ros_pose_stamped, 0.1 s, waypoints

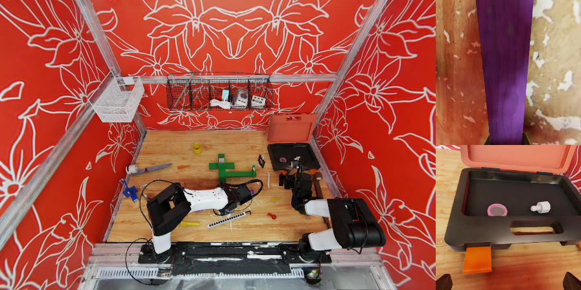R 353 -323 66, 88 -16 -44, -10 -98 15, 96. L 219 49 27, 42 15 -89, -85 -27 -45, 22. Camera -138 59 881, 65 1 -76, 0 -100 -1
right_pose: {position: {x: 0.3525, y: -0.3227, z: 0.0658}, orientation: {x: 0.850, y: -0.002, z: 0.519, w: 0.091}}
right_gripper: {position: 0.0957}
left_pose: {position: {x: 0.2190, y: 0.0494, z: 0.0269}, orientation: {x: -0.786, y: 0.574, z: -0.131, w: 0.190}}
left_gripper: {position: 0.0219}

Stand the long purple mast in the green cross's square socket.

left_pose: {position: {x: 0.2199, y: 0.0478, z: 0.0856}, orientation: {x: -0.824, y: 0.534, z: -0.124, w: 0.144}}
left_gripper: {position: 0.0000}
